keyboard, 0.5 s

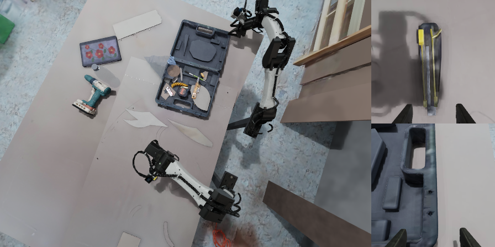R 282 897 669, -74 64 19, 29 6 95, 56. L -132 848 -149, -29 90 -33, -76 0 65, 45. Camera 938, 0 100 9, 100 0 0

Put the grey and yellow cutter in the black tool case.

R> x1 L> a10 f38 s19 z15
